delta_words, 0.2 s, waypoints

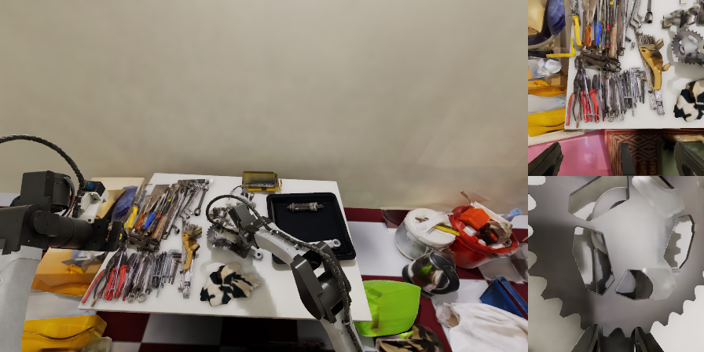R -67 841 469, -32 90 29, 41 -15 90, 30. L -364 546 322, 1 88 47, 100 0 -4, 93. Camera 858, 3 71 70, 100 -4 0

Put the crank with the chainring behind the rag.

R down 3 near 3 ccw 1 tipright 1 close 30
